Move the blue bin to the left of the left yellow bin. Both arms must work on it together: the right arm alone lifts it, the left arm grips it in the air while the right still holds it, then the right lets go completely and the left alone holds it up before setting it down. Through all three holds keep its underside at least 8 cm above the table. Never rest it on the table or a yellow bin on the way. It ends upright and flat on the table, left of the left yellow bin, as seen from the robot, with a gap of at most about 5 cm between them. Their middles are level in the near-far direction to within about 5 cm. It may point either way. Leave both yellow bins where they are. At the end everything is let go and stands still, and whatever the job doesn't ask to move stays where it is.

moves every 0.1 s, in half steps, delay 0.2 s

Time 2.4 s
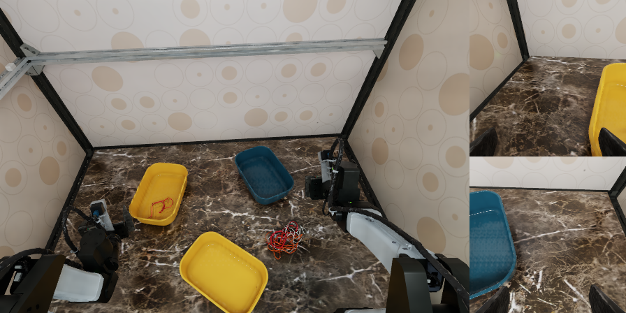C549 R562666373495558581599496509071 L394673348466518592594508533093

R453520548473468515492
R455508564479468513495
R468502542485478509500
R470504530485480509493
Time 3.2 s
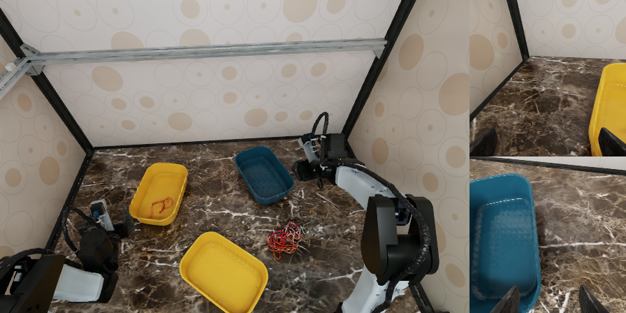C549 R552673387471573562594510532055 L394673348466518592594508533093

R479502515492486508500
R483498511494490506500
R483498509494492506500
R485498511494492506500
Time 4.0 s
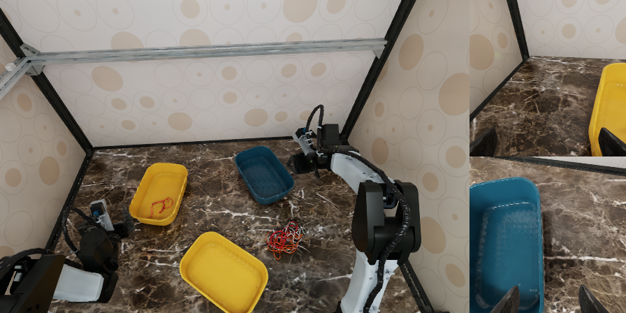C549 R548675394463576554591516539055 L394673348466518592594508533093

R490494501498494504500
R490492501498494504500
R490494503500496504500
R492494504
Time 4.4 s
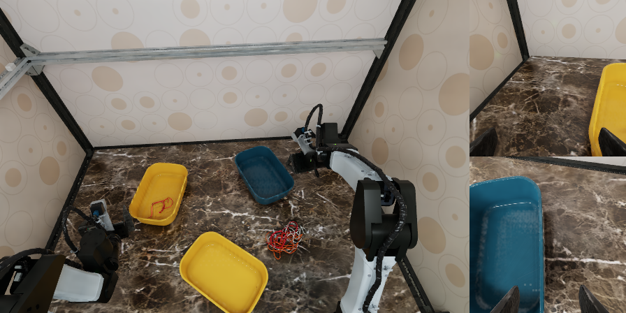C549 R548676395462576552590517540055 L394673348466518592594508533093

R492496502
R494498502
R496498502
hold
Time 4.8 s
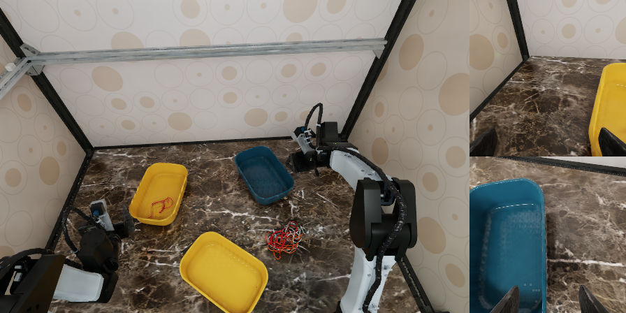C549 R547675395460576552589518541055 L394673348466518592594508533093

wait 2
R494510508
R487522513
R474542529
R468554544
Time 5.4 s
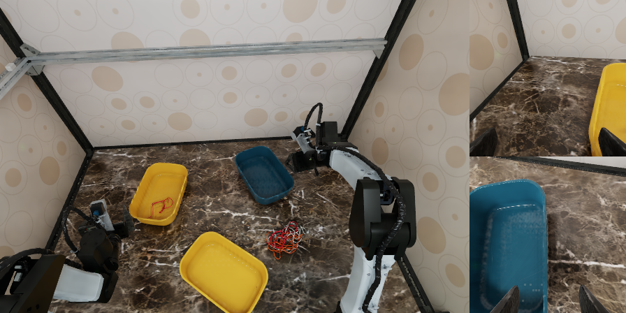C549 R546675395460576551589519541055 L394673348466518592594508533093

R474544545
R475542551506504498500
R477540555508506498500
R485526551508506496500
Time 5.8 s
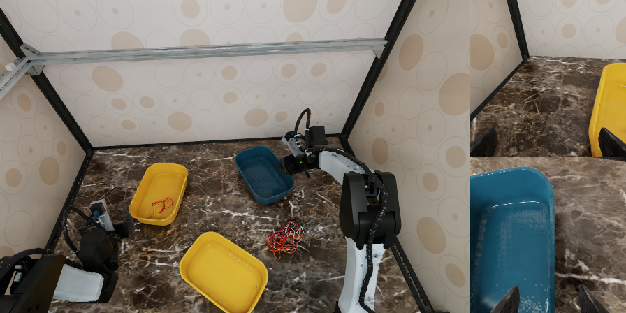C549 R540685399458577547587521544055 L394673348466518592594508533093

R488524539506506496500
R494516530506506496500
R501502526508506498500
R505498520506506498500
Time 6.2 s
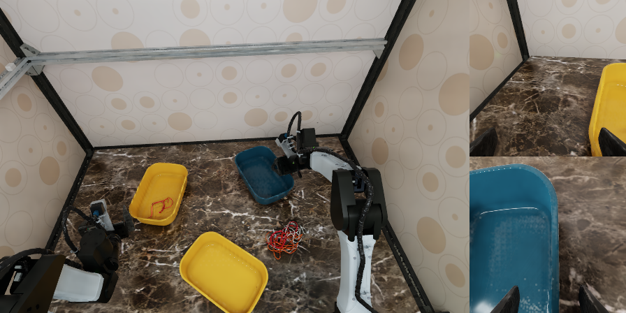C549 R536692404457577547587521544055 L394673348466518592594508533093

R507496516506506498500
R507494514504506498500
R507498512504506498500
R507498512504506498500
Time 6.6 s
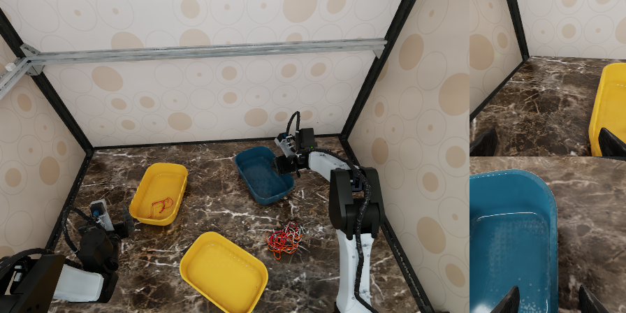C549 R536692405457577548587521544055 L394673348466518592594508533093

R507500510504506496460
R506500506502504498460
R504502502500502498464
R500502500500502500485
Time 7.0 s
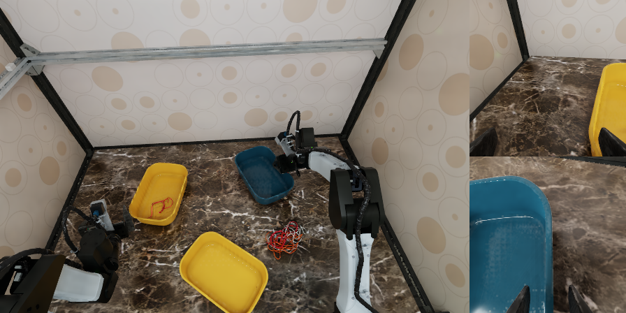C549 R536692406458576550588520543036 L394673348466518592594508533093

hold
hold
hold
R500490498 L502490500498500498500
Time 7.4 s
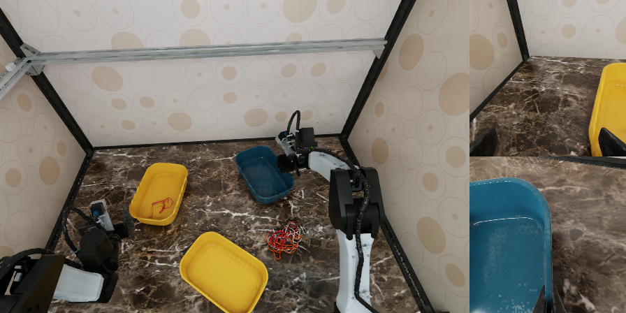C549 R537692407460576551589519542004 L394673348466518592594508533093

R500478498 L502482500494502498500
R500442498 L508452502488502491495
R498406498 L514426507483504487495
R496362498 L529408514471506480491
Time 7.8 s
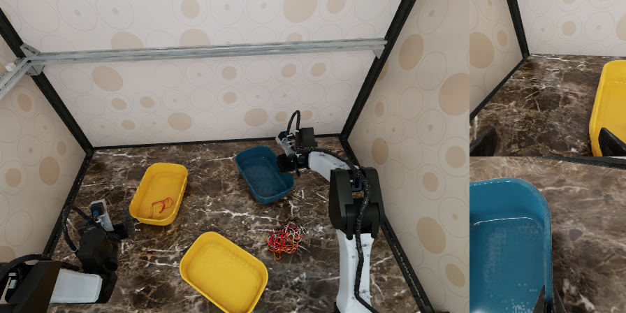C549 R537692407460576551589519542004 L394672347466520592594509533092

R494330494 L544416510453510476493
R493358488 L536478500449508479490
R460368466502502502496 L546504492441508479493
R429384448498506502496 L559512489433510476500
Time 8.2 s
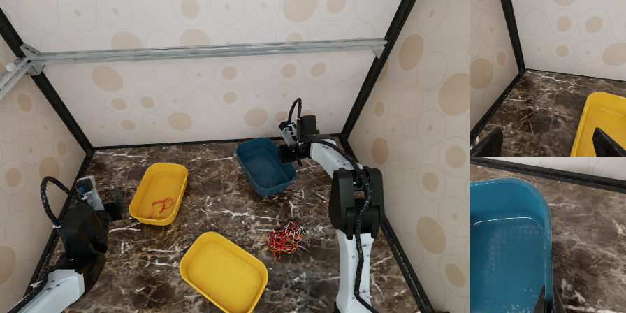C549 R537682409461577550589518541004 L397651351469521593595502532083

R407408441498510502496 L570486496441510475493
R403420447502512502496 L568470500453506476493
R418434454506516504496 L563494491455504480500
R456452466504516502496 L545516484459502484500
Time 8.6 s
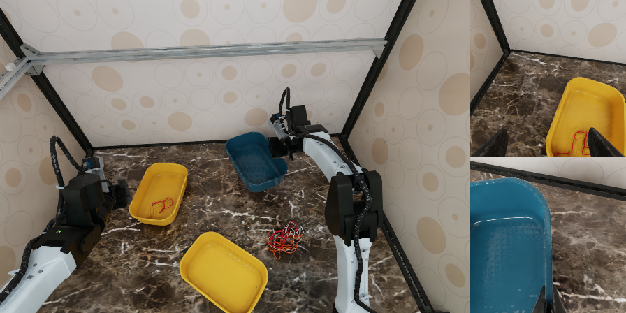C549 R525669405462578550590518540004 L408643354479546586597498525072

R459460472506518502496 L549512489463502484493
R449458473508518504496 L558502493467502484493
R436454469510518505496 L576490504469504482500
R441446473510514505496 L560492501475502485500
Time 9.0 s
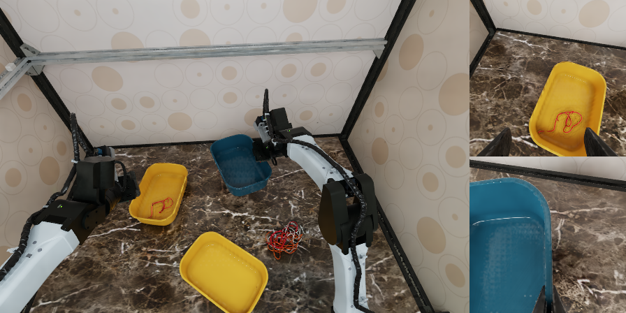C549 R514668399466579550592517535004 L416643355485563577597495523065

R441440475512514507496 L558500497473500485494
R445440477512518507496 L562508497471500484494
R441440477514518507496 L574508504471500484500
R451440481514516507496 L562506499477502487500
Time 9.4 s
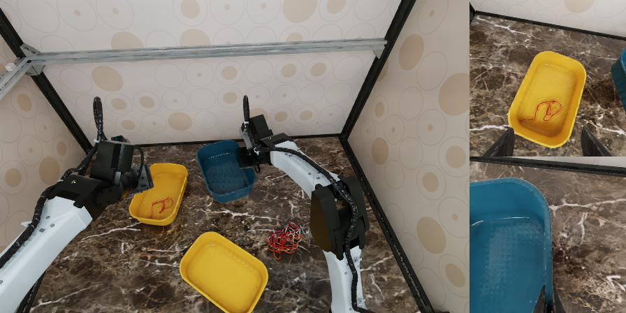C549 R502669393469580550593517531004 L427641357492572569597491521060

R453440484514514507496 L548508495479500489500
R464440490512514507496 L536504492482498491500
R470440494512514507496 L534500496484498491500
R472442497512512507496 L532502496486500491500
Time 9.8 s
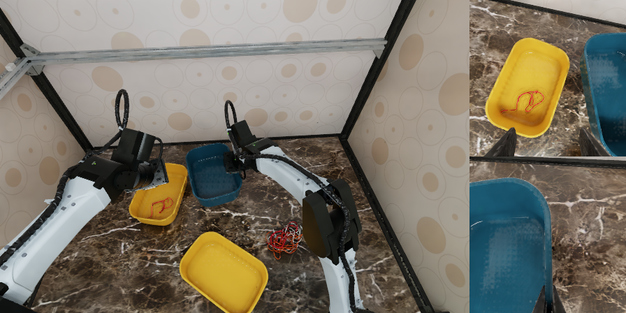C549 R493669389471580552595516528004 L437643359497579562597488520058

R476452495510510507496 L526502495488500493500
R484462495508510504496 L520502495488500495500
R492466500506508504496 L516498495492500496500
R494466502506506502496 L514498495492500496494
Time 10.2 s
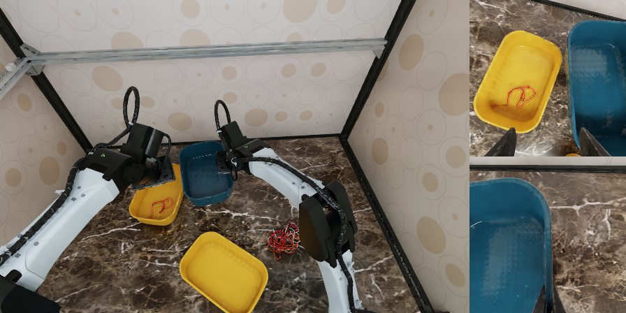C549 R487666387473578556596517524004 L441643360500582557597485521058

R490466501506506502496 L514498493492500498494
R486470499506506502496 L516498497492500498500
R482476495504504502496 L518498497492500498500
R490482497 L512498495494500498500
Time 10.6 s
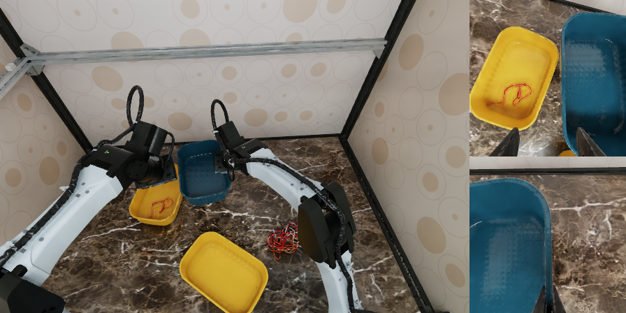C549 R485664387474578557596517522004 L444644360501583555596484521053

R496482502 L506498494
R502480504 L502496492
R504478506504504502496 L502496494
R504478504 L502496494
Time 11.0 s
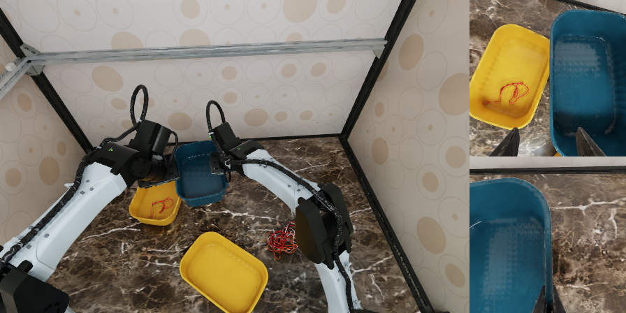C549 R483664386474578557596517521004 L445644361502584554596484521053

R504478504 L502496494
R502480504 L502496494
R502482504 L502498496
R502486502
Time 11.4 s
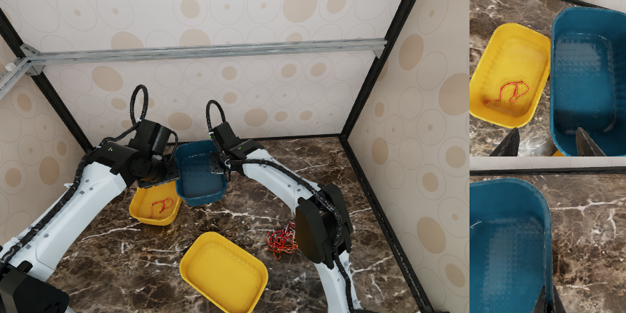C549 R483664386474577558596517520004 L445644360502584553596484522053

R502490500
R502492498
R502492500
R502492500
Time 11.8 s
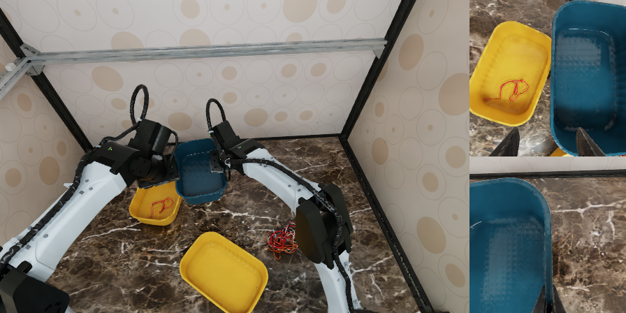C549 R483663387474577558596517520004 L446644360502585553596484522053

R502492500
R502492500
R500492500
R500492500
R500492500
R500492500
R500492500
R500492500
R500492500
R500492500
R500494500
R500494500
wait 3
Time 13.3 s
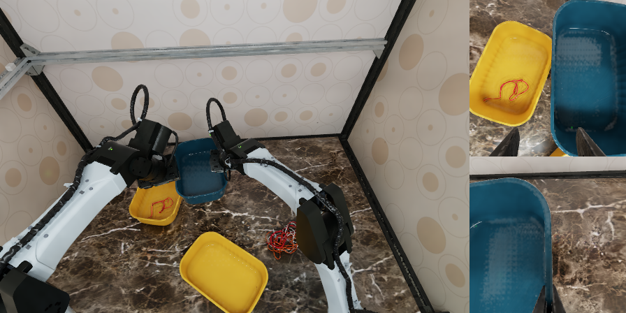C549 R483662386474577559596517520004 L446644360502585553596484522053

hold
L501514510500500498500
L505528516502500496500
L508554530504500494500
L508578538504500494500
L510586543502500494500
L507582552504500494500
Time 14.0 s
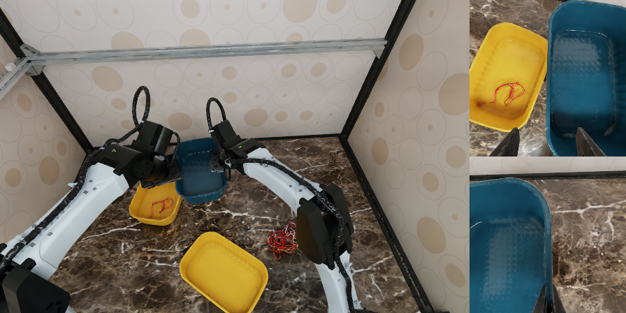C549 R483662386474577559596517520004 L447647362504584554596482521053

L505576558506500494500
L499560550506500496500
L498546538
L497526522
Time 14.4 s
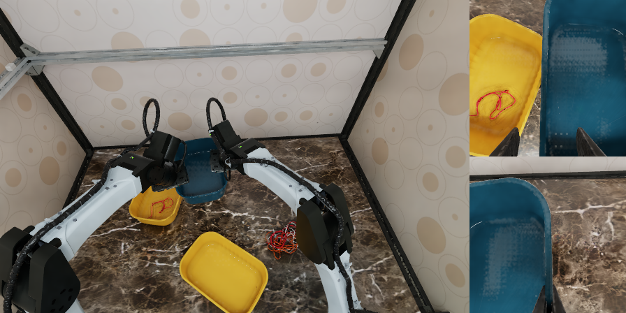C549 R483662386474577559596517520004 L449660368506584554596480521053

L493514512
L492512504
L490514499
L488516497
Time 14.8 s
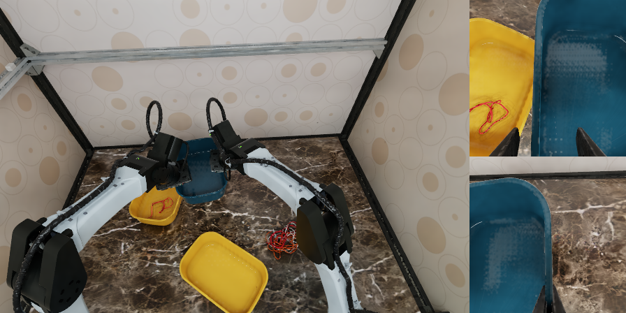C549 R483662386474577559596517520004 L450663372507583556595478521053

L488516497
L490514497496500502460
L494508498498500502460
L498504500500500500467
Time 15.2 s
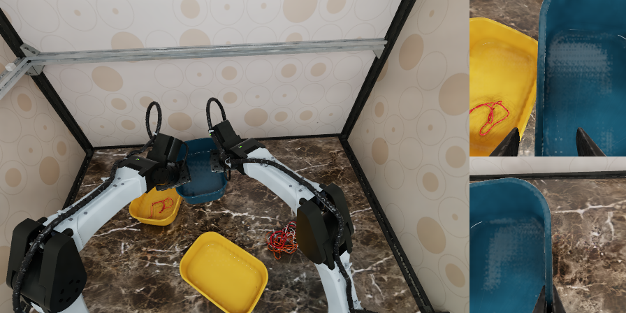C549 R483662386474577559596517520004 L449664372507583556595479521043

L500504498500500500487
hold
hold
hold
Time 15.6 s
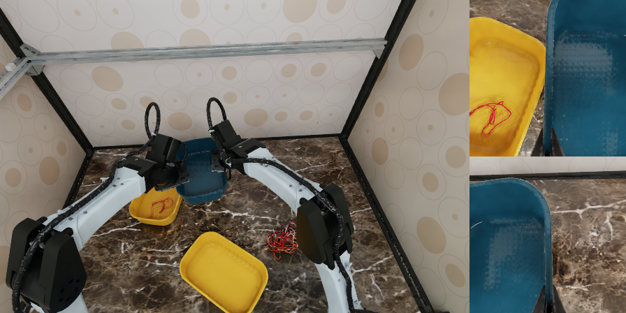C549 R484662387474577559597517520004 L449664372507583556595479521004

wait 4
R496502498500500500540
R496500498500500500540 L496500498
R498502498500500500535
R500504498498500500509 L500490506
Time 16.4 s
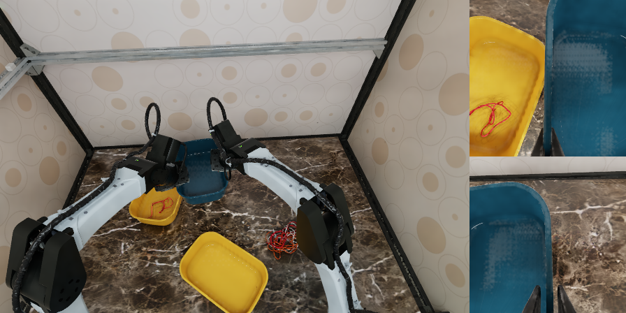C549 R484662387474576559597517520030 L449665372506583555596479521004

R502506498498500498505 L502488508
R502506498 L502488508
R504506498 L502488506
R504506498 L502488506
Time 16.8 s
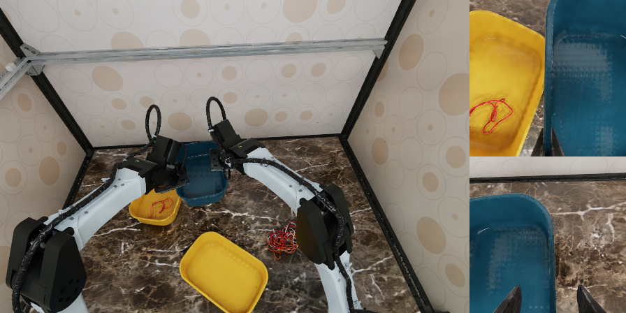C549 R483661387474576560596518520052 L448666371506584554596480521004

R509490484 L502488506
R516472471 L502488506
R528454453 L502488506
R541442440 L502490506
R550450435 L502492504
R567480443494502494500 L488496501
R583512452492500492500 L474496501500502500497
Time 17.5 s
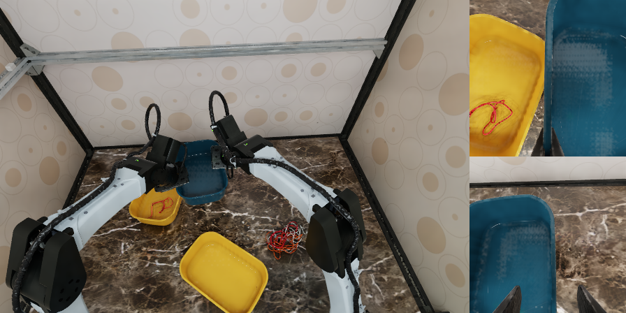C549 R485653383472574561596519521052 L448665372506584555596479521004

R574534466490500491500 L474496499
R561534481492500494500 L448496495
R547524490494500496500 L432496490500506498497
R541524488496498496500 L421496484498508498497
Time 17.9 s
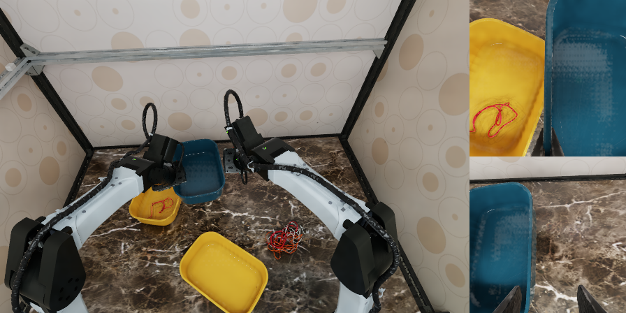C549 R494646374473575561596519520052 L446665373505583555596480521004

R534520492 L415494484500508498497
R530518494 L421492484500510498497
R522518497 L423498482500514498497
R518522497 L447500483500514498497
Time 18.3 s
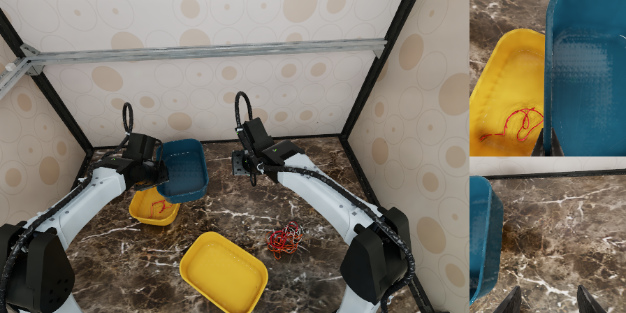C549 R501647372474575560596519519052 L431665373503584554596481523004

R514522499 L447502481498514496497
R512522499 L445500481500514496497
R510520501 L433498480500514496497
R510520501 L445498481500512496497
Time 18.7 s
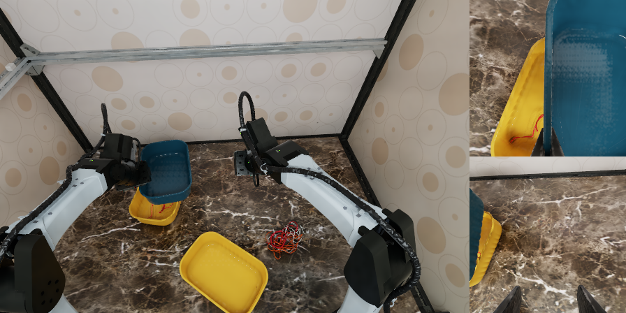C549 R502647372473575560596519520052 L419664372504584554596482521004

R510520501 L447498481498512496497
R508518498 L447500479498514496497
R506512500 L437500479498514496497
R502504500 L447498481498512496497
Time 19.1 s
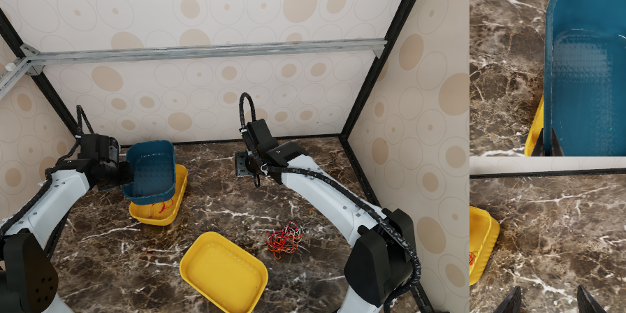C549 R503648372474576559596518520052 L406664372504584554596483520004

L449498483498514494497
L451496485498516494497
L441496489498516494497
L450504489496512494497
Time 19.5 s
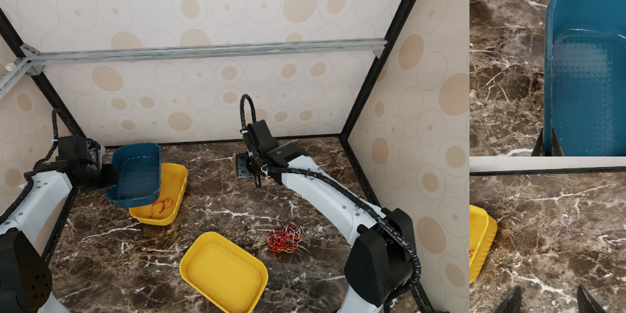C549 R503649372474576559596517520052 L395664370503585553597484520004

L450516489494514492497
L453520487492516492497
L441518489495516490497
L453514487494512492497
